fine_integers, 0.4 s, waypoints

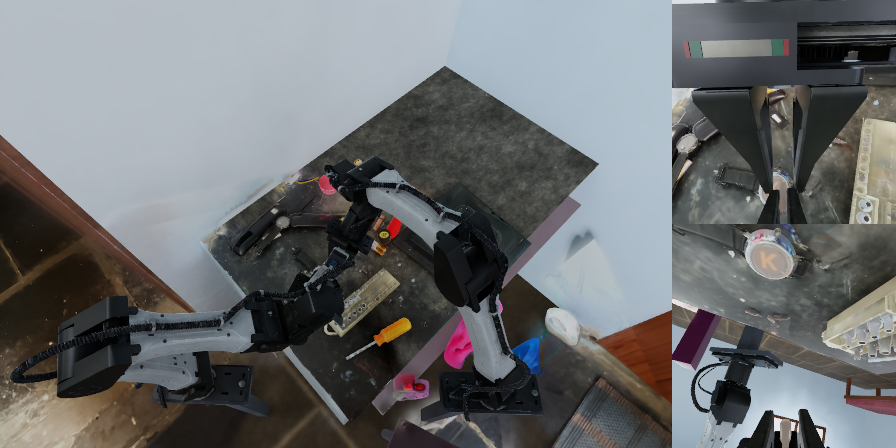R 241 29 128, -49 43 -76, -41 -88 -23, 15. L 217 38 139, 82 -28 -50, -44 -87 -22, 5. Camera -107 -3 936, 49 3 -87, 3 -100 -2
24082,2942,12763,-26072,4690,8454,1532,21732,3823,13910,25725,-7882,15505,488

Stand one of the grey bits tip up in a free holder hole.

24669,2657,13504,-26068,4671,8434,1532,21224,3984,14531,25780,-7873,15575,0
